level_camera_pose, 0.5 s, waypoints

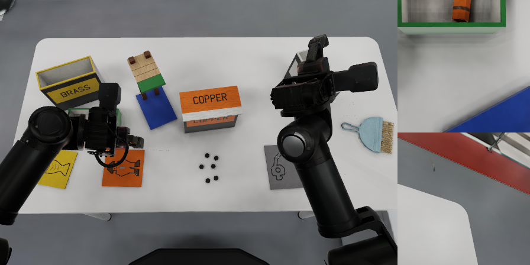R 341 629 441, 58 50 65, 29 62 -73, 94. L -210 838 290, 2 98 21, 100 -1 -3, 55. Camera 848, 1 93 37, 100 -1 0
R585657360558550565529562427094 L448710323502598521600499497055

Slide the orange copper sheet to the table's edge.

L446710312501598521600499499055
